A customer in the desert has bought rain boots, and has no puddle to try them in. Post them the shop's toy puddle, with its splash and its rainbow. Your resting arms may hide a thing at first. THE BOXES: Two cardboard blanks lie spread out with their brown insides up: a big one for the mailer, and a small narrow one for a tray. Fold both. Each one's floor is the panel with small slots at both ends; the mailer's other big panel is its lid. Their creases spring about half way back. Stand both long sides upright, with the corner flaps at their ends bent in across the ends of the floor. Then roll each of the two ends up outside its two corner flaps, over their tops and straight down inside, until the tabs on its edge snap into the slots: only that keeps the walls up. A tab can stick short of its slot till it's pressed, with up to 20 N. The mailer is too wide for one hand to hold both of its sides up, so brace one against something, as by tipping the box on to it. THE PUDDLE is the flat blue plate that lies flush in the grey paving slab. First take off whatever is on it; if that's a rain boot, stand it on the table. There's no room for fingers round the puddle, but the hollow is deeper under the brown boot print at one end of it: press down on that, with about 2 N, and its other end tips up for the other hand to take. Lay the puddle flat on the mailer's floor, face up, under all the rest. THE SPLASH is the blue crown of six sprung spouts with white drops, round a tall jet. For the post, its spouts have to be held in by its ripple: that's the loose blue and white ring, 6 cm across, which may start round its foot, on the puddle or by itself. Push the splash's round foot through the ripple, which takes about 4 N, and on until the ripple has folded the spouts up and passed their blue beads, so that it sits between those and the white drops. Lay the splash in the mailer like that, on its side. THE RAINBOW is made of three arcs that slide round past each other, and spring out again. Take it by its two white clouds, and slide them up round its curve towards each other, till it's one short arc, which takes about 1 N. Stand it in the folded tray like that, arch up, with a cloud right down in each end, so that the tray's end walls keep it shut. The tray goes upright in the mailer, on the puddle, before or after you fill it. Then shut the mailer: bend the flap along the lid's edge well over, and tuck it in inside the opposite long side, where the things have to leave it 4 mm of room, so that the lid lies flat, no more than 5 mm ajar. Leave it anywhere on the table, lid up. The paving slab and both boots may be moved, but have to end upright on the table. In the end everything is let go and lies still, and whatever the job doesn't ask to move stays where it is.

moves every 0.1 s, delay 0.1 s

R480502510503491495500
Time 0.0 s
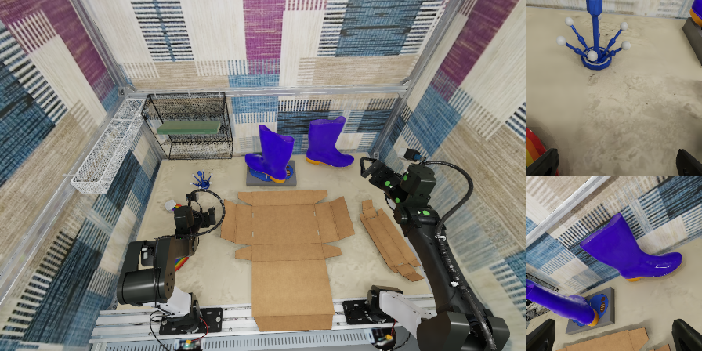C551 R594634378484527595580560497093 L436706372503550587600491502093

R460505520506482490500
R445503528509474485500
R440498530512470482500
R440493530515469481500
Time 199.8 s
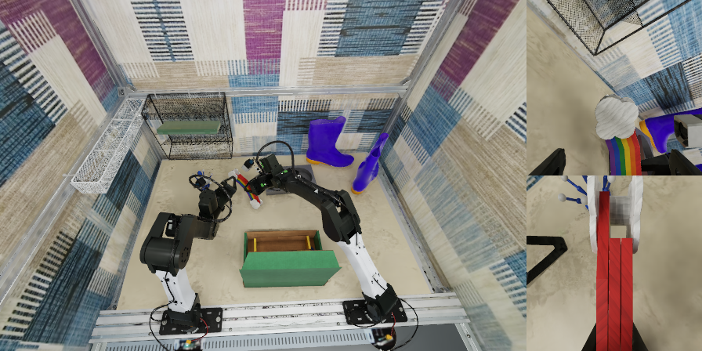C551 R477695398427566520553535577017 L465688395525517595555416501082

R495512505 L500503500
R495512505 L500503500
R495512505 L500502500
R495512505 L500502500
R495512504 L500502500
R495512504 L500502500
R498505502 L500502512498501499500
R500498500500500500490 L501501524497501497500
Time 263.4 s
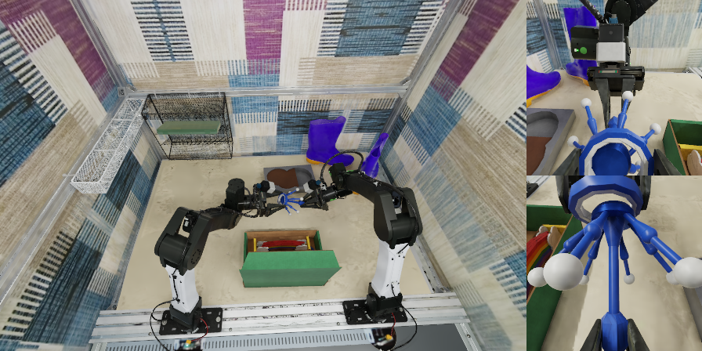C551 R536688370412546490491505599019 L519680366598511516516503401056

R493494497501498503490 L501501499
R493494497501498503490
R493493497501498503490
R493493497501498503490
R493493497501498503490 L501501499
R493493497501498503490
R493493497501498503490
R493493497501498503490
R493494497501498503490
R493494497501498503490
R494494497501498503490 L498502501
R494494497501498503490 L496502503
R494494497501498503490 L495502504
R494494497501498503490 L494502505
R494494497501498503490 L494503506
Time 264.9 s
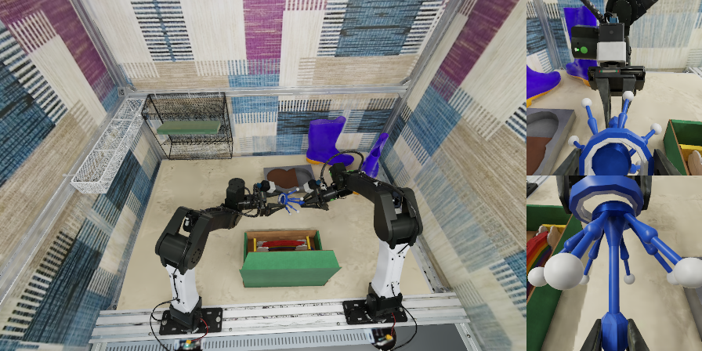C551 R536688370412546490491505600019 L519680367598511516515502401056

R494495497501498503490 L494503505
R494495497501498503490 L495503505
R496497498 L495503503
R507503504 L493501505
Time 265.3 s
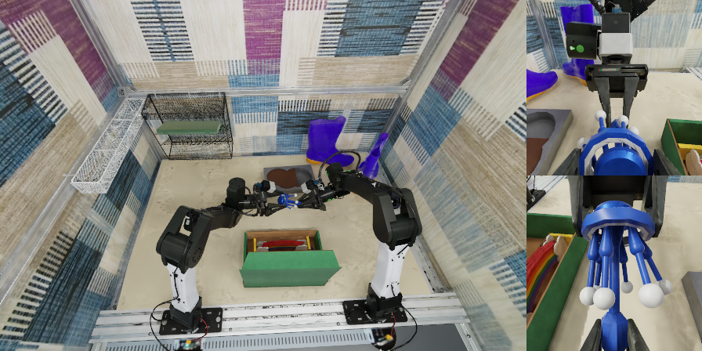C551 R532685367411542486486503599019 L520681366599511513513501401056

R512506507499503498490 L491501508500497501490
R512507507499504497490 L490501508500497501490
R512507507499504497490 L490501508500497501490
R512507508499504497490 L490501508500496500490
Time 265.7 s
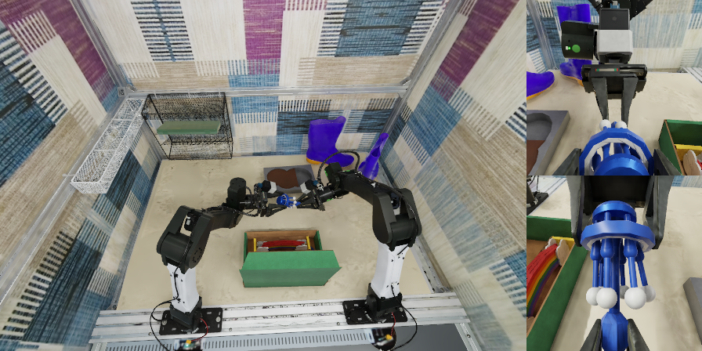C551 R532684367410542486486503599019 L520681366599511513513501401056

R512507508499504497490 L490501508501496500490
R512507507500504497490 L490501508501496500490
R512507507499504497490 L490501508501496501490
R512507507499504497490 L490501508501496501490
R512508507499503497490 L490502508500496501490
R512508507499503497490 L490502508500496501490
R512508507499504497490 L494502507500496501490
R512508507499504497490 L497502506500496501490
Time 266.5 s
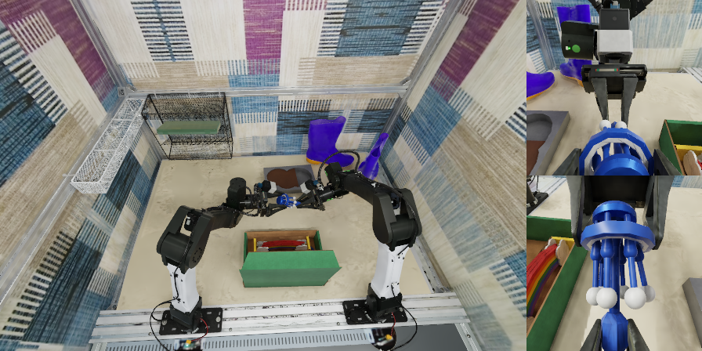C551 R532684367410542486486503599019 L520681366599510513512501401056

R512508507499504497490 L500502506500496501490
R512509507499504497490 L501502506500497500490
R513510508499504496490 L500502507500497500490
R512510507499503496490 L499501507500497500490
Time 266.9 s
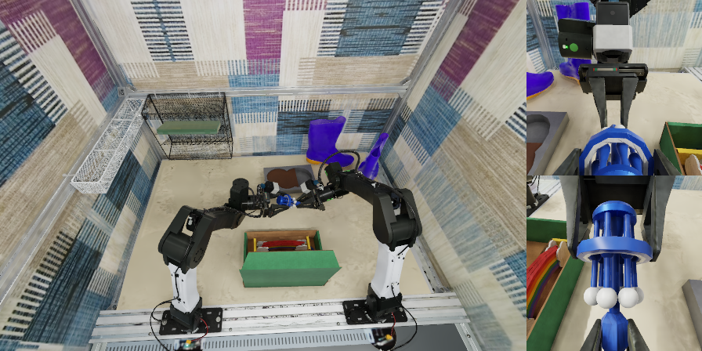C551 R532684367410541486486503599019 L523682366598511513513501401056

R512510507499503496490 L498501507501497500490
R512510507499504496490 L498500507501497500490
R513511508499504496490 L498499507502497499490
R513511509500504495490 L498499507502497499490
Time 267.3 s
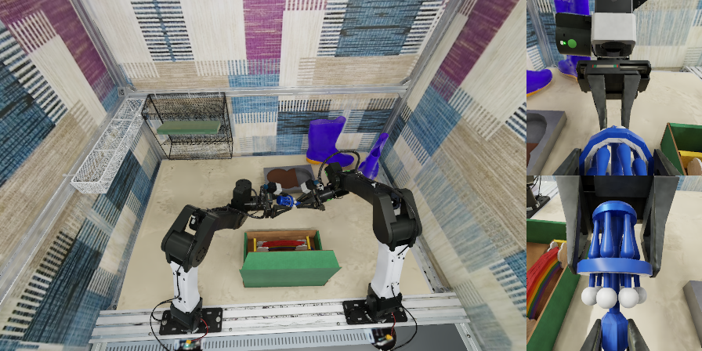C551 R532683366410541486486503599019 L525683366598512514514500401056

R512511508500504495490 L498499507502497499490
R512511508500504495490 L498499508
R512511508500504495490 L499499507
R513511509500504495490 L499499507
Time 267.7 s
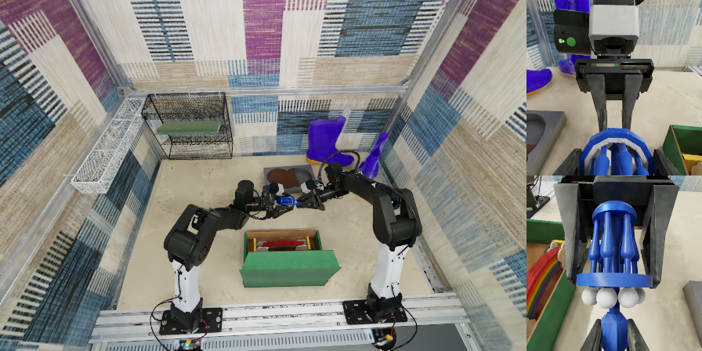C551 R532683366410540486486503599019 L526684366598512515515501401056

R513511508500504495490 L499500507
R512511508500503495490 L500501506
R511511507500503495490 L501502506
R510511507499503495490 L501503505
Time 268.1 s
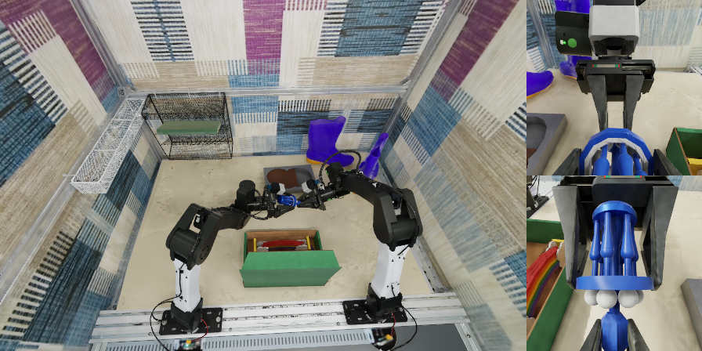C551 R532683367410541487487503599019 L528684367598511515515502401056

R510511507499503495490 L501505505
R509511506499503496490 L501506505
R508510506499502496490 L500507506
R507510505499502496490 L499509506
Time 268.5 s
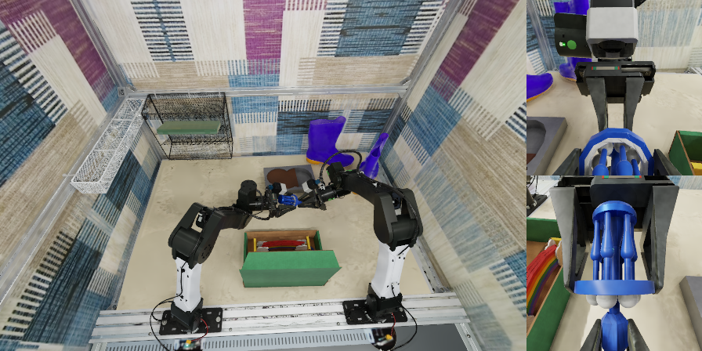C551 R533684367410541487487503599019 L529684367598510515514503401055

R506510504499502496490 L498508505
R505509504499502497490 L497508505
R505508504499501497490 L497507505
R505508504499501497490 L497507505
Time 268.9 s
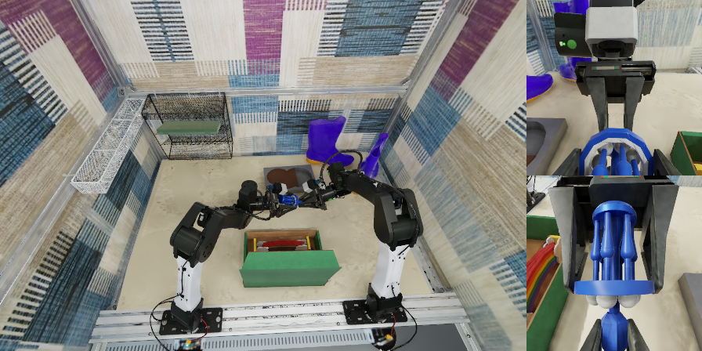C551 R534684368410542488488503599019 L530685368598510514514504401055

R504508503499501497490 L497507504
R504508503499501497490 L496507504498498501490
R504508503499501497490 L496507504498498501490
R504508503499501497490 L496507504498498501490
R504508503 L496507504498498501490
R504508503 L496507504498498501490
R504507503 L496506504498498501490
R503507503 L496506504498498501490
R503506503 L496505504498498501490
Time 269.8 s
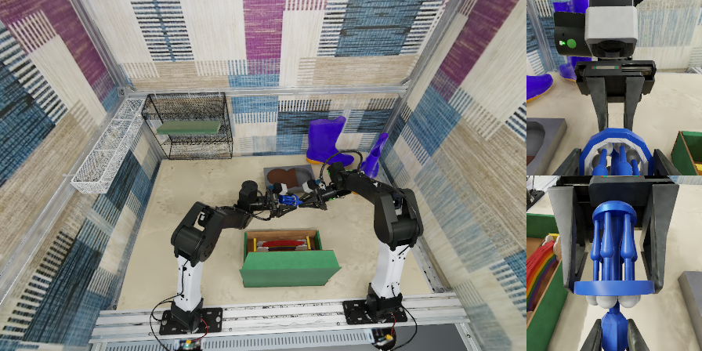C551 R534685368411543488488503599019 L530685368599510514514503401055

R503506503 L496505504498498501490
R503506503 L496505504498498501490
R503506503 L496505504
R503506503 L496505504498498501490
R503505503 L496504504
R502504503 L496504504
R502503503 L496502504
R502503503 L496502503
